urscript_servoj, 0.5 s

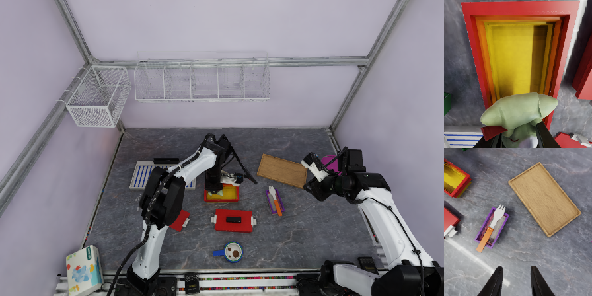R joints -4 68 60 -54 -20 -34, 287 -267 187, 47 32 -82, 56 -83 1, 29. L joints -33 124 102 -67 1 58, 351 77 61, 0 -2 -100, -100 2 0, 32. Camera -118 63 894, 64 -2 -77, -2 -100 1
servoj([-0.0673, 1.1903, 1.0406, -0.9338, -0.3538, -0.6006]) # right
rq_move(176) # right
servoj([-0.5694, 2.1621, 1.7721, -1.1735, 0.0149, 1.0141]) # left
rq_move(168) # left

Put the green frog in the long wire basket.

rq_move(174) # right
servoj([-0.3483, 1.7675, 1.6217, -0.8566, 0.1754, 0.8034]) # left
rq_move(181) # left
